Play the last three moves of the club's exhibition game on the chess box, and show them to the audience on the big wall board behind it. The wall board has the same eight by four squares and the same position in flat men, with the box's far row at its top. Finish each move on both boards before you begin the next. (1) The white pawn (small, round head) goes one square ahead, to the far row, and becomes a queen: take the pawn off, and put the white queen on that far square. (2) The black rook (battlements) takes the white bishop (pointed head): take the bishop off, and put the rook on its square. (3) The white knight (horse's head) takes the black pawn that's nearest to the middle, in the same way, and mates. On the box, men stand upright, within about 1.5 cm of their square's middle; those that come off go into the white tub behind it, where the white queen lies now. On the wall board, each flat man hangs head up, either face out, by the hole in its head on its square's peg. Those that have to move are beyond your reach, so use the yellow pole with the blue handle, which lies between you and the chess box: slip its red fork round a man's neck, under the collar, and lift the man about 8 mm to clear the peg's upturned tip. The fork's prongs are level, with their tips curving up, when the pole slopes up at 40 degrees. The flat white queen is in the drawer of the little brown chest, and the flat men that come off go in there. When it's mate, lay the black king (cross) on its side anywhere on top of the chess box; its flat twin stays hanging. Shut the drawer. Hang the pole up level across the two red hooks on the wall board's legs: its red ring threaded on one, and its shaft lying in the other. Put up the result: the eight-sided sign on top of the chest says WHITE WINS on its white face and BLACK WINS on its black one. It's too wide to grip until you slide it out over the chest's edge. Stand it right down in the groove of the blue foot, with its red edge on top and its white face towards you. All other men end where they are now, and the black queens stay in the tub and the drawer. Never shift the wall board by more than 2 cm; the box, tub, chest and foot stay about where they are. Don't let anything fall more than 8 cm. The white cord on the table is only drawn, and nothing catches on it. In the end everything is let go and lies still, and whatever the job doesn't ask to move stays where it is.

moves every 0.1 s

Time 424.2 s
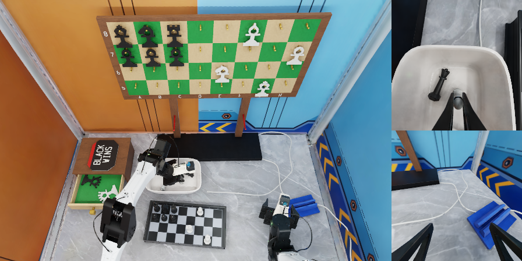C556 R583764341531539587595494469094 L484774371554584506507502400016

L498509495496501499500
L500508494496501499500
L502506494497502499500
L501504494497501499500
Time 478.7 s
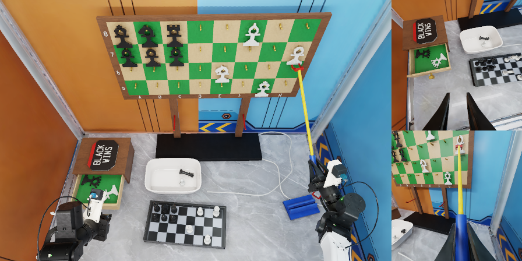C556 R599703358476494597597502524018 L424723316513577562598500479030

R501496501
R500497500
R500498500
R500498500
hold
R500498500
R500498500
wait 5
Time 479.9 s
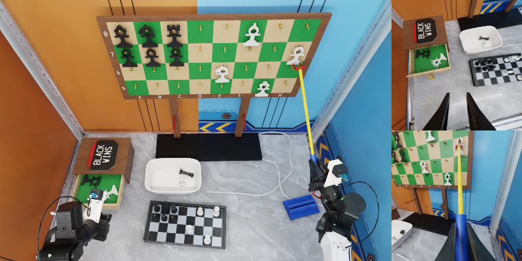C556 R599702358476493597597502524018 L424723316513577562598500479030

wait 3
R501499503
R502497506501499499490
R503497509
R503499510
R501502506
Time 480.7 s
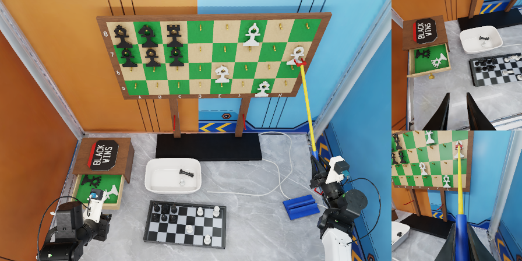C556 R600700360476491597597500524018 L424723316513577562598500479030

R500503506
R499504507
R499505510
R499505510499498501490
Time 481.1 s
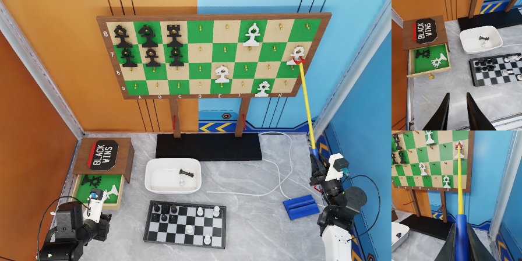C556 R600700362475491596597500525018 L424723316513577562598500479030

R500505507
R501504504
R499503501
R499502501
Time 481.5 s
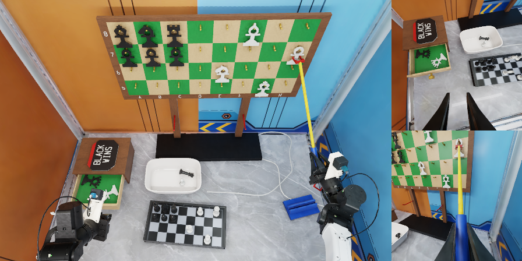C556 R601700363475491596597500525018 L424723316513577562598500479030

R499502501
R499503501
R499503501
R499503501
R499503501
R499503501
R499504501
R499504500
R499503500
R499502500
R499502500
R499502504
R499502508
R499502509499498500490
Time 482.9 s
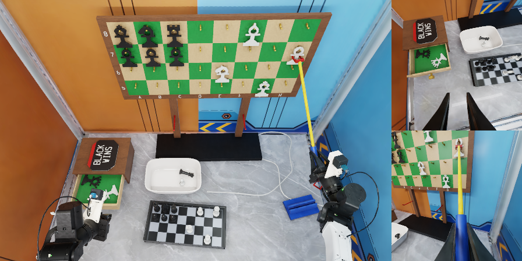C556 R601700365474491596597500526018 L424723316513577562598500479030

R499500506
R501498502500499500490
R500497500
R500498500500500500490
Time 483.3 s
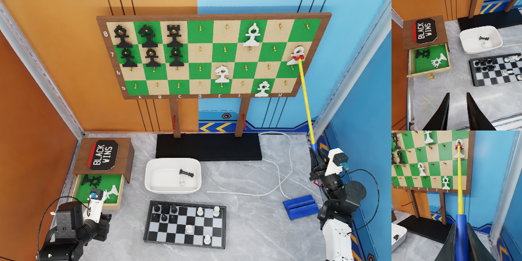C556 R601699366474490596597499526018 L424723316513577562598500479030

R500497500
R501496500500500499490
R501497500
hold
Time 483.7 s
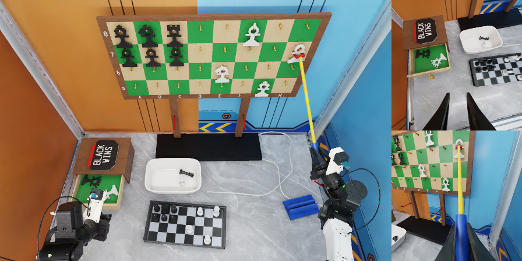C556 R601697366474489596597498526018 L424723316513577562598500479030

R500503499
R500503499
R500503499
R500504499
R500503499
R500503500
R500503499
R500503499
R500503499
R500503499
R500503499
R500503499
R500502499
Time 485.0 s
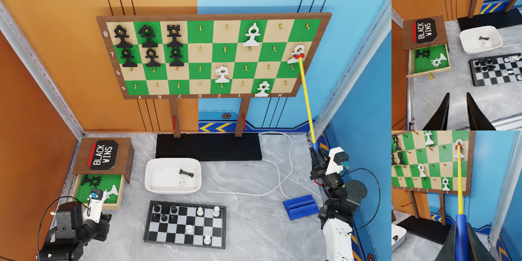C556 R601698366474490596597499526018 L424723316513577562598500479030

hold
hold
hold
hold
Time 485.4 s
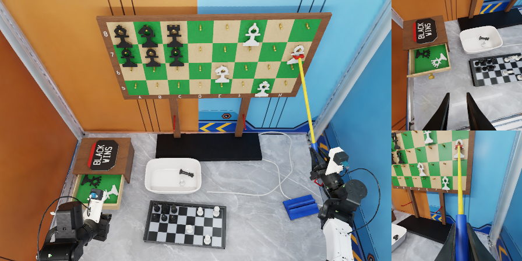C556 R601698366474490596597499526018 L424723316513577562598500479030

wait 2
R500496499
R500494499502500500490
R500494500
R499494500
R500494499
R500494499
R500494499
R499494500
R500494499
R500494499
R500494499
R500494499
R500494499
R500494499
R499494500
R499494500
R500494499
R500494499
R500494499
R500494499
R500494499
R500495499
R500495500
R500496500
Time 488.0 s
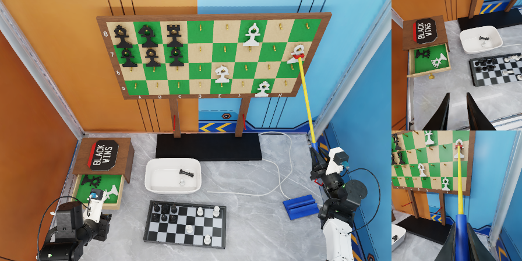C556 R601697366474489596597498526018 L424723316513577562598500479030

R500497500
R500497500
R500497500
R500498500
R500497500
R500497500
R500498500
R500498500
R500498500
R500498500
R504497498500499500490
R507497496
R508497494500498499490
R509500493
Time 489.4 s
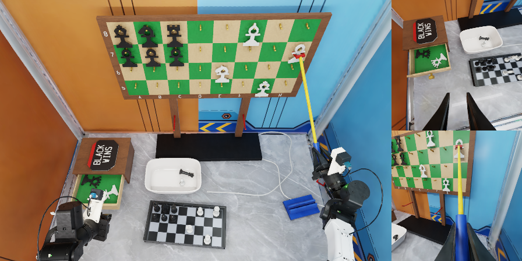C556 R602696365473489596596497527018 L424723316513577562598500479030

R507500493499498499490
R506499494500497499490
R506499492500496498490
R508499490500496498490
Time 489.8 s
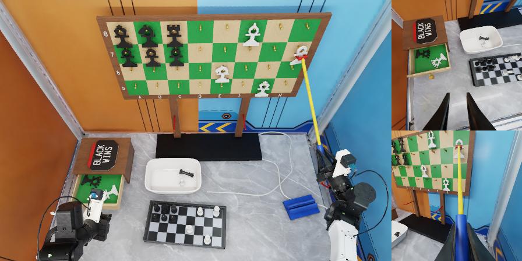C556 R605696363471489595596496529018 L424723316513577562598500479030

R509500489499496498490
R509499489499496498490
R505501480499497498490
R501504471
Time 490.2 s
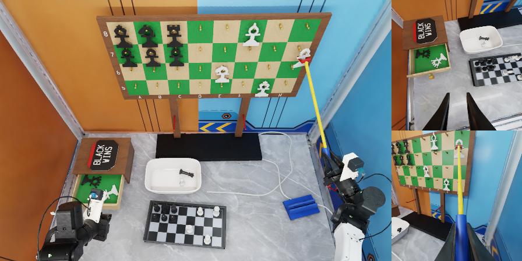C556 R608694359469489594595493531018 L424723316513577562598500479030

R487511468498498501490
R473520470496498502490
R473523480495499504490
R469524486494498504490
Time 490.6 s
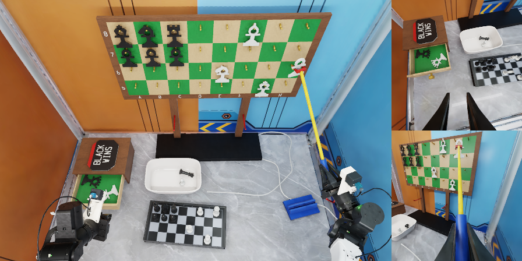C556 R601694348467488594594491532018 L424723316513577562598500479030

R467524489494499503490
R464528489493500503490
R476526493493502503490
R478527494493502503490
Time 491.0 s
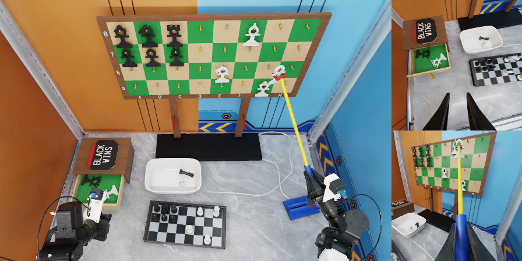C556 R588695344463488592593491536018 L424723316513577562598500479030

R477530494492503503490
R469535491491502503490
R478530494492502503490
R480528494493503502490
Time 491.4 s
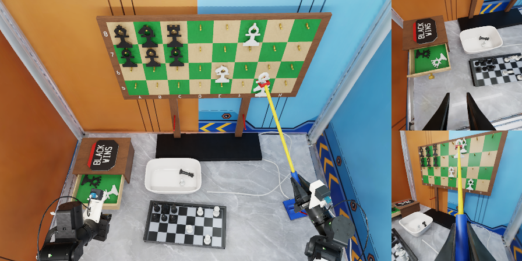C556 R578697339461488591592492538018 L424723316513577562598500479030

R478531495492504502490
R469536492491503502490
R478531495491503501490
R481529495492504500490
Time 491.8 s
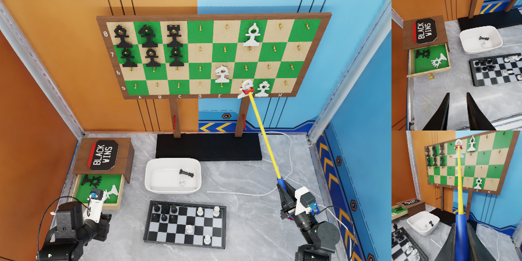C556 R567699335459488590591493541018 L424723316513577562598500479030

R479532496491505500490
R471537493490504500490
R479533496491503500490
R483532496491505499490
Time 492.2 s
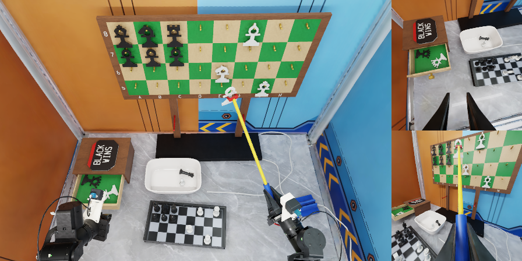C556 R556702332457489590590494543018 L424723316513577562598500479030

R480533496491505499490
R471536492491504498490
R479532495492504498490
R483530497493506498490
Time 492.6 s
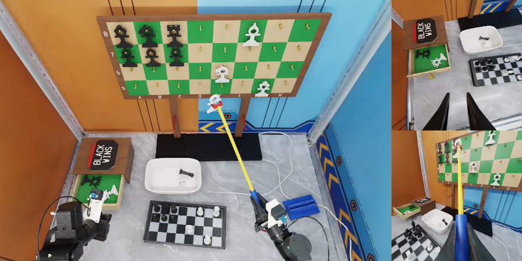C556 R545705327455491589589496545018 L424723316513577562598500479030

R480529496494506498490
R471529492494505497490
R467529490494504497490 L501491504502498502505
R470527492495506496490 L502482508504497503505
